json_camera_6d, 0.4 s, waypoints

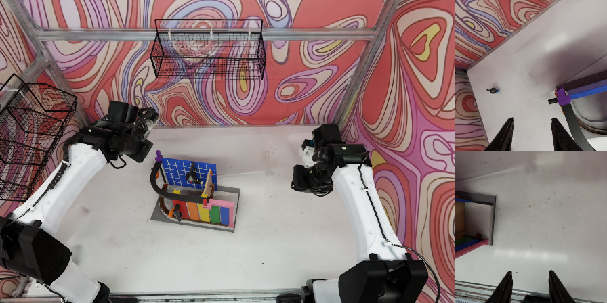R 214 104 759, -18 38 91, 98 13 14, 35. L -273 -17 814, -1 3 100, 84 54 -1, 39. Camera 872, 0 -64 -77
{"right": {"position": [0.214, 0.104, 0.759], "rotation": [0.061, -0.917, 0.394, 0.982, 0.127, 0.142], "gripper": 0.035}, "left": {"position": [-0.273, -0.017, 0.814], "rotation": [0.536, -0.844, 0.028, 0.844, 0.536, -0.008], "gripper": 0.039}}

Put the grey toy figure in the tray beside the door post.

{"right": {"position": [0.214, 0.104, 0.759], "rotation": [0.051, -0.917, 0.395, 0.982, 0.119, 0.149], "gripper": 0.036}, "left": {"position": [-0.317, 0.004, 0.869], "rotation": [0.747, -0.606, 0.276, 0.645, 0.760, -0.078], "gripper": 0.045}}
